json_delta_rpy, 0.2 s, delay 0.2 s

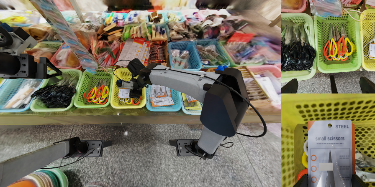R 313 51 94, 4 46 -89, 100 -2 4, 63. L 277 353 328, 47 -2 -88, -2 -100 2, 92. Camera 54 -11 575, 46 0 -89, -1 -100 -1

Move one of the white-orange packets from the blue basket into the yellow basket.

{"right": {"position": {"x": -0.3, "y": 0.0, "z": -1.9}, "rotation": {"roll": 0.0, "pitch": -0.1, "yaw": -0.1}, "grip": 0.61}}
